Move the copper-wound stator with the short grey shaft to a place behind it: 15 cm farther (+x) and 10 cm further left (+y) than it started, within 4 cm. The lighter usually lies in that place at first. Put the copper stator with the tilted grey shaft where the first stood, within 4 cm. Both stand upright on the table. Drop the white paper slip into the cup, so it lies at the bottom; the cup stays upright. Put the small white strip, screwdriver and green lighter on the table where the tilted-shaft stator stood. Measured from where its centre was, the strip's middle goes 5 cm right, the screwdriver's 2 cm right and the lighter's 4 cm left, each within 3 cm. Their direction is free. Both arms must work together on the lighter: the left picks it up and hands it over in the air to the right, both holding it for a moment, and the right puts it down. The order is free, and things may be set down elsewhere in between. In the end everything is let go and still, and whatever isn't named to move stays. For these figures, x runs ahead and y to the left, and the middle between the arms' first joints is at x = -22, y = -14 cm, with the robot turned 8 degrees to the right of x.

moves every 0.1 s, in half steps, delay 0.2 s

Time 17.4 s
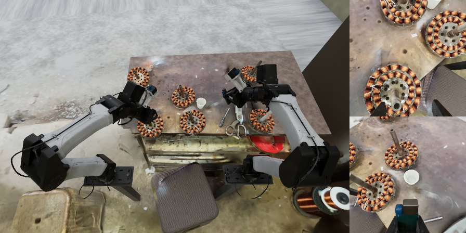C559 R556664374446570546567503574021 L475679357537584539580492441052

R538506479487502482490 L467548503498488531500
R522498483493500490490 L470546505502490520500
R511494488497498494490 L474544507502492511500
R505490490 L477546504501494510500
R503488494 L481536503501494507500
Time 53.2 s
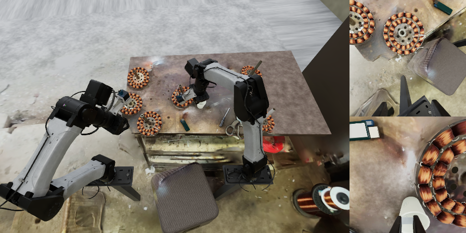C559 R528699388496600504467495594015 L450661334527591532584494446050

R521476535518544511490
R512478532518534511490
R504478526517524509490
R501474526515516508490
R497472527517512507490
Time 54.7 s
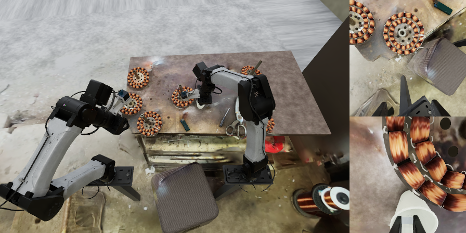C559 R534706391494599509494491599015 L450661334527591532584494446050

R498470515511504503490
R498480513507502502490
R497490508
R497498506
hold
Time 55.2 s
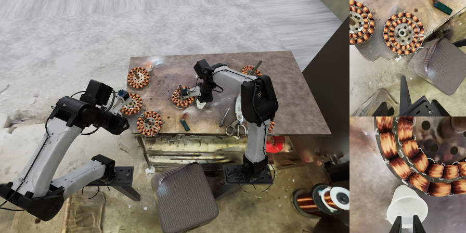C559 R534702393493599514497485599015 L450661334527591532584494446050

R500504500
R500506497
R500506497
R502506496
R502506496
R500506497
R500506497
R500506497
R500506500500500500514
R499506499500500500511
R500506497499500499509
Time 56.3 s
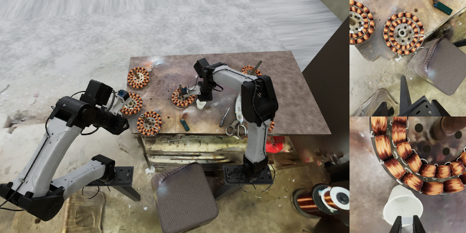C559 R534701394492599515497485599015 L450661334527591532584494446050

R502506496
R503506497
R501504499
R501484499
R500464497
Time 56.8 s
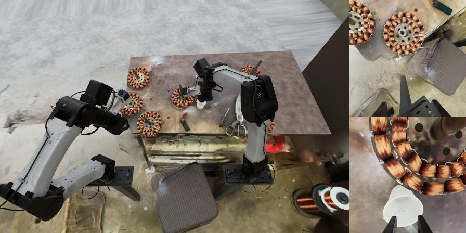C559 R534701394493599515497485599025 L450661334527591532584494446050

R502454496499506501500
R505452490500514503500
R514466477498534504500
R520474466498548504500
R525478456500566506500
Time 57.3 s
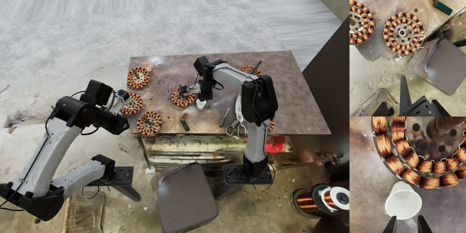C559 R534698393494599512502488599025 L450661334527591532584494446050

R530484449500578506500
R530488449498584507491
R525490450500588506491
R522492453501588507495
R522492453501590507500
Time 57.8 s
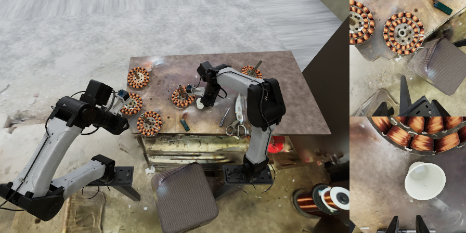C559 R541699382499600508545493589017 L450661334527591532584494446050

R522492453501590507500
R521492454504590507500
R522494453504590507500
R522496453503590506500
R522496456503590506500
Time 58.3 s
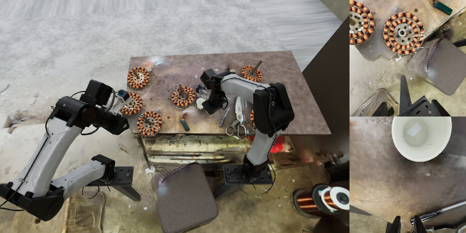C559 R547702371502600503585496553017 L450661334527591532584494446050

R521498457503590506500
R522498456501590507500
R522498456502590509500
R519500461502582509500
R519504464502576509500
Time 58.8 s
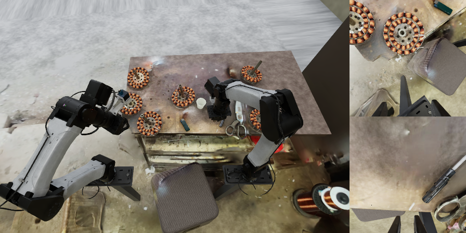C559 R552704361503600499600497503017 L450661334527591532584494446050

R511514479504558507500
R505524488505542506500
R499516499507526505500
R497506506507516505500
R497496508507508505500
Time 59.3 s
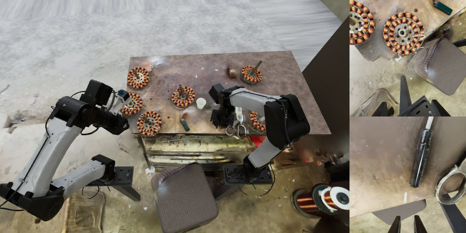C559 R555708355502600496595497470017 L450661334527591532584494446050

R497496506507504505500
R498496504506504503500
R500496503
R500494503
R500494503
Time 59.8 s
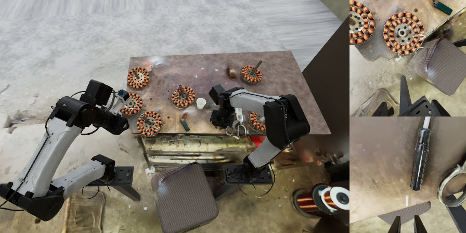C559 R555708356501600498594499467017 L450661334527591532584494446050

R501494501
R500498500
hold
hold
hold
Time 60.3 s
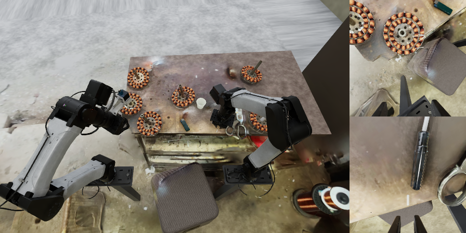C559 R555707356500600500594500466017 L450661334527591532584494446050

R499516496500496500500
R500528494500492500500
R497530494500492500500
R496528501500492500500
R494528505500494500500
R497530503499494499500
R497526500497494500500
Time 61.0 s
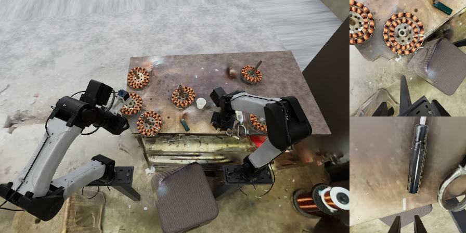C559 R555711355499600501594501466017 L450661334527591532584494446050

R499524499497494500500
R497524500
R499528499496494498500
R499526499497496497500
R499520499
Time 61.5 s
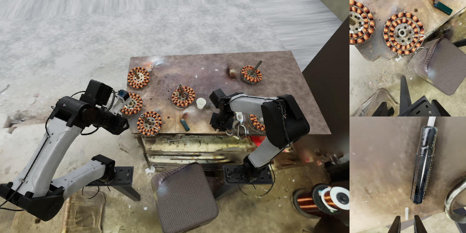C559 R555715355499600501594501467017 L450661334527591532584494446050

R499514499
R499510499
R502510496
R502510496
R502508496
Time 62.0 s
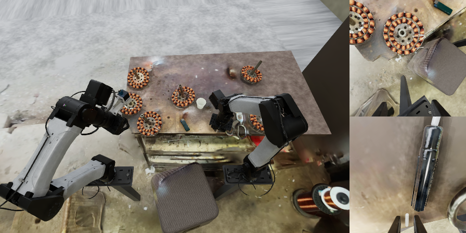C559 R555716355499600501594501467017 L450661334527591532584494446050

R502508496
R502508496
R502508496
R502508496
R502508496
R502508496
R502508496
R502508496496496498483
R502508496496496498483
R499508496497496500495
R499508496
R499508496
R499508496
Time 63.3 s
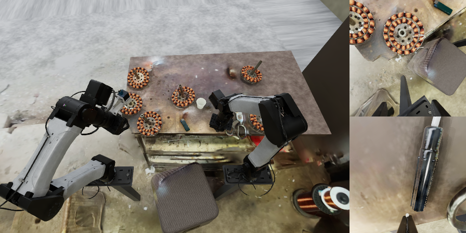C559 R555716355499600500595501468002 L450661334527591532584494446050

R499488496
R500468497
R496440501
R491414505500500500498
R471418518501506501498
R456436523501512501498
R441464527500518500498
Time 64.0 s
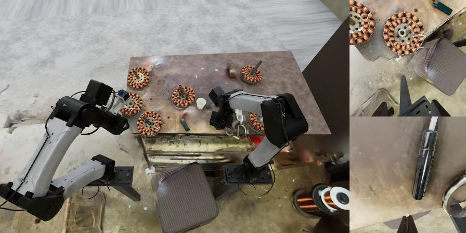C559 R553708357500600500595500469002 L450661334527591532584494446050

R433486530496524498498
R440494529496526498498
R449504530500524500498
R459508523501522501498
R468510518501518501498
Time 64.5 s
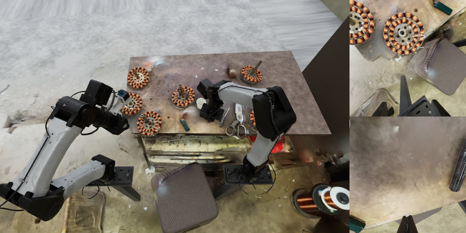C559 R541707364500600499592499460002 L450661334527591532584494446050

R475512517503512503498
R482512516506510503498
R487512512506506503498
R490512509504504504498
R493514504
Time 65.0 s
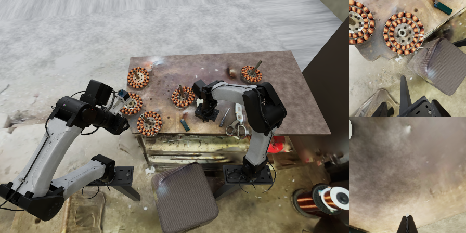C559 R538711366501600498589499454002 L450661334527591532584494446050

R496510501
R496510501
R497510500
R497512500
R499508499
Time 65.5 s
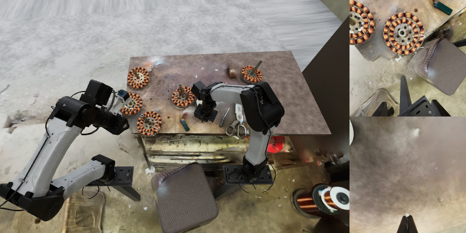C559 R537714366500600499589500454002 L450661334527591532584494446050

R497504500
hold
hold
hold
hold
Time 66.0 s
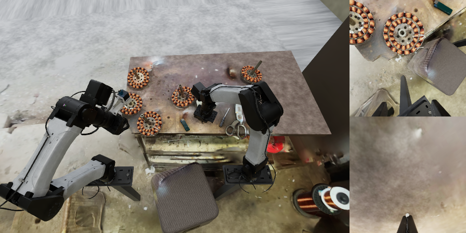C559 R537716367500600500589500454002 L450661334527591532584494446050

hold
hold
hold
hold
R501498499499500499514
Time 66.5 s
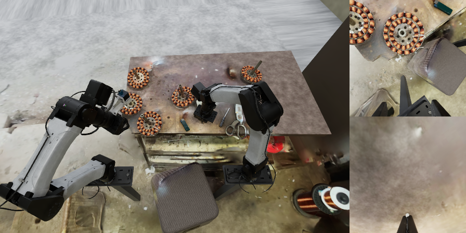C559 R537716366499600499588500453002 L450661334527591532584494446050

R501498499499500499511
R500498500500500500508
hold
hold
hold
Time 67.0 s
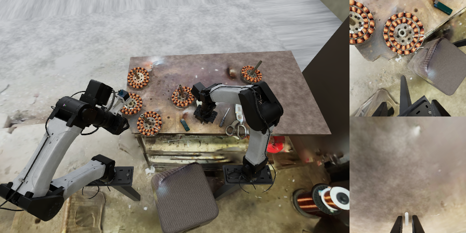C559 R537716366499600499588500453013 L450661334527591532584494446050

R500476500
R500456500
R503432503
R507410510
R533418513506500503500
R563438513
R589464512
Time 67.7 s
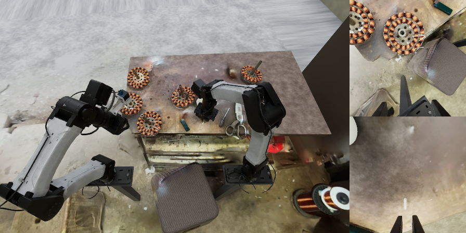C559 R537707366499600499588500453013 L450661334527591532584494446050

R596480511
R589486506500492500500
R562486506503488500500
R549488507503488500518
R542490508504488502518
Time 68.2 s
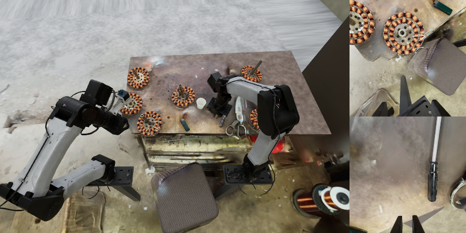C559 R555703369500600497586499450013 L450661334527591532584494446050

R542490505503492500511
R541490506506494500500
R531488507506494500500
R521494505506494500500
R517500507506494500500
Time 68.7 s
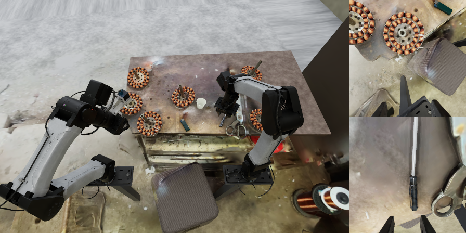C559 R561703369500600497588499453031 L450661334527591532584494446050

R514506506506496500500
R514508509507496502500
R514508512507498502500
R511506512507498502500
R506500513507498502500
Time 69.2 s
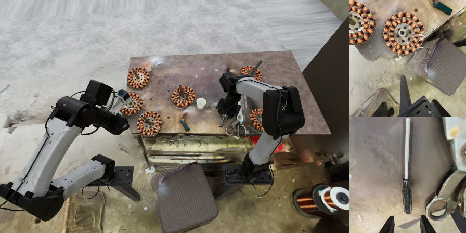C559 R563705369500600496589498454031 L450661334527591532584494446050

R504498510506498500500
R504498510506498500500
R505498509
R505498509506498500500
R504498507
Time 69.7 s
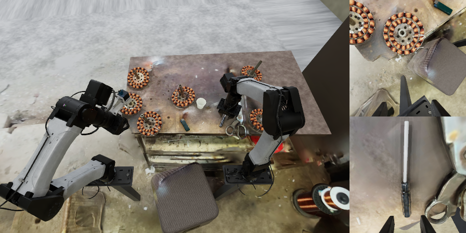C559 R563705369500600497589499454031 L450661334527591532584494446050

R504498504
R504496504
R503496503
R503494503
R501496501
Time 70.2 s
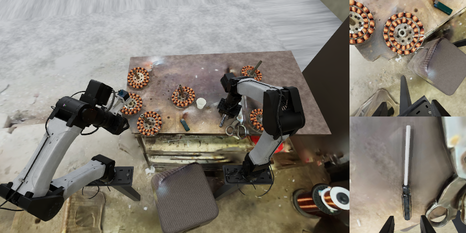C559 R564706370499600498589500455031 L450661334527591532584494446050

hold
hold
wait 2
R499516499
R499532499
R500532500
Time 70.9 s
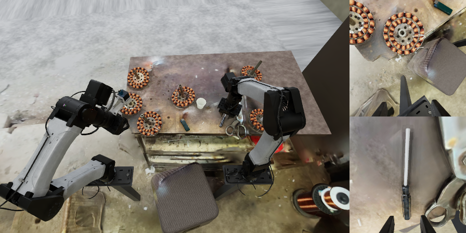C559 R564705370499600499589500455031 L450661334527591532584494446050

R497534503500498500500
R497536506
R499540501
R499540501
R499534501
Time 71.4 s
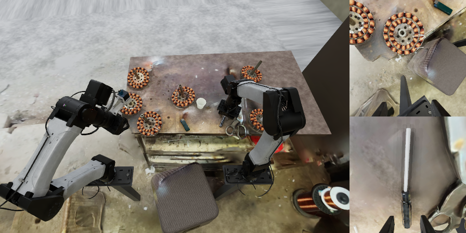C559 R564710370499600501589501455031 L450661334527591532584494446050

R499532501
R499532499
R500534497
R499532496
R499526496
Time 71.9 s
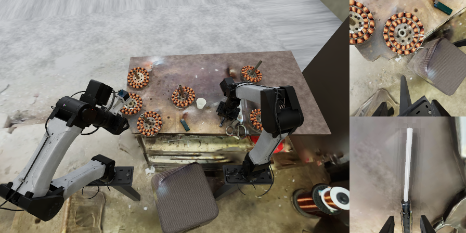C559 R564713370499600501589501455031 L450661334527591532584494446050

R500520497
R500516497
R499516496494498500500
R500514494
R500508497
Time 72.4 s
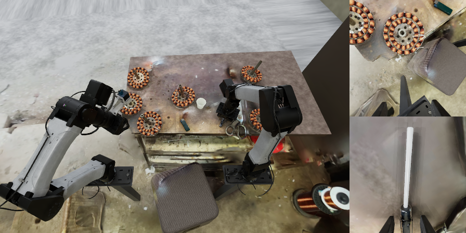C559 R564715370499600501590501455031 L450661334527591532584494446050

R500506497
R500506497
R500506497
R500506497
R500506497
R500506497
R500506497
R500506497
R500506497
R500506497
R500506497497500500468
R500506497497500500468
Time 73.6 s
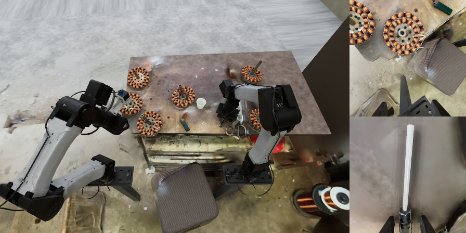C559 R564716370499600500590501456031 L450661334527591532584494446050

R499506496497500500487
R499506496497500500487
R500506494497500500487
R499482496
R499460496
R494432497
R486406499
R459412494504504502490
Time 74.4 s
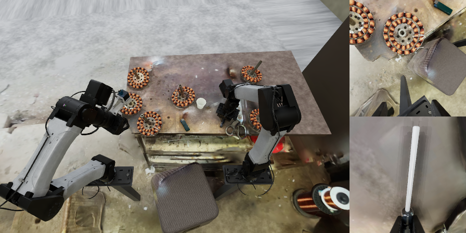C559 R564714370500600497590499456014 L450661334527591532584494446050

R433426482504506502490
R414452470503506500490
R408466470503510500490
R411472475504514502490
R435474488504516502490
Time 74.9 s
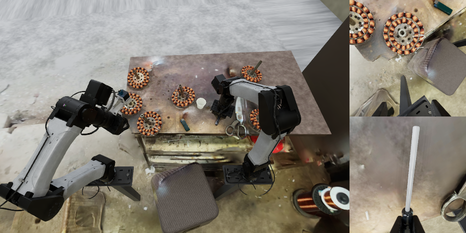C559 R552706366501600497591498459014 L450661334527591532584494446050

R435478488504516502490
R429482483504516502490
R413484478504514502490
R416494481503512503490
R433504488503514503490
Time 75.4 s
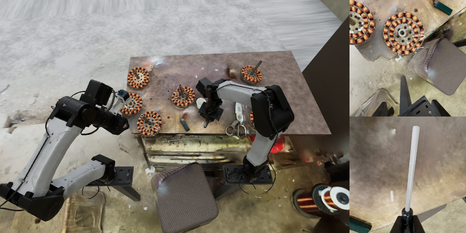C559 R538706362501600498589499455014 L450661334527591532584494446050

R454504493503514503490
R467508500504512504490
R474508504507508505490
R478510506507506505490
R484512501504504504490
